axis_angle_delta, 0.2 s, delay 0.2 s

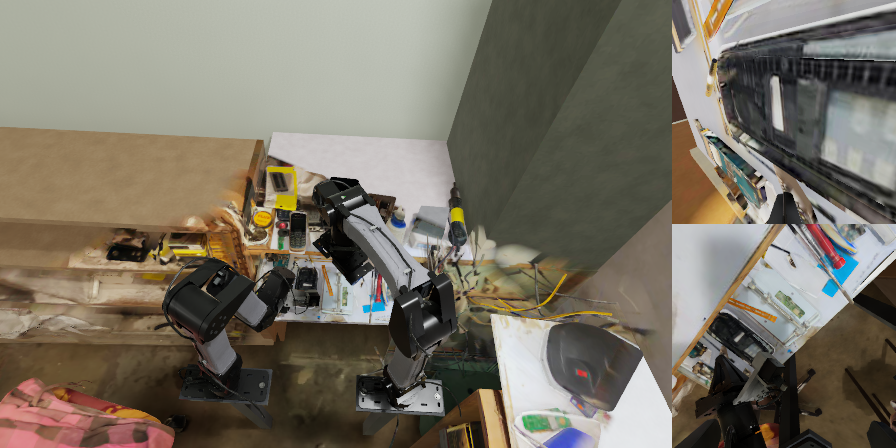R 248 -52 219, -1 0 -100, -73 -69 1, 92. L 287 108 15, 69 -8 -72, -71 9 -70, 0. Camera -174 -40 1029, 56 1 -83, 6 -100 3

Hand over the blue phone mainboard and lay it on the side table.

right position: 0.0 0.0 0.0; rotation: 0.25 -0.79 0.56 0.2
left position: -4.7 2.0 -1.2; rotation: 0.18 0.98 0.11 7.1
